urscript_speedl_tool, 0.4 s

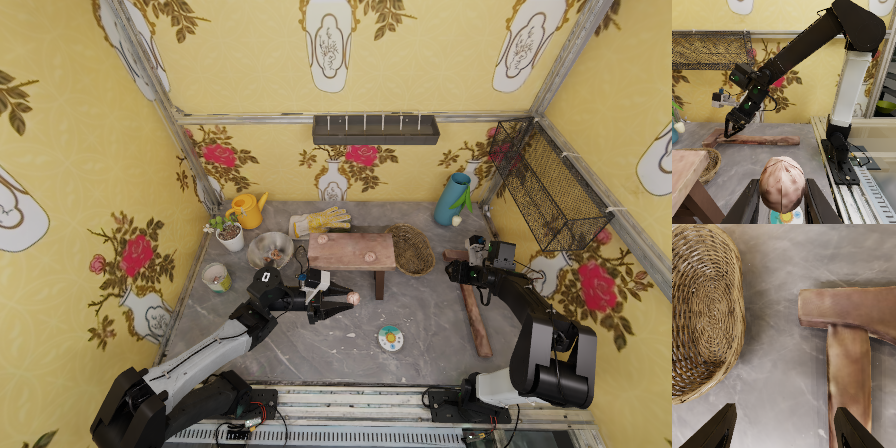R 379 803 454, -18 78 60, 97 24 -2, 65. L 14 612 275, 100 1 -1, -1 0 -100, 29. Camera 890, -2 77 63, 100 2 0

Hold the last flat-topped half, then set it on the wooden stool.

speedl(in_tool([-0.073, -0.226, -0.079, 0.95, -0.03, 0.51]), a=5) # right
rq_move(67) # right
speedl(in_tool([0.001, 0.000, 0.000, 0.00, 0.00, 0.00]), a=5) # left
rq_move(203) # left
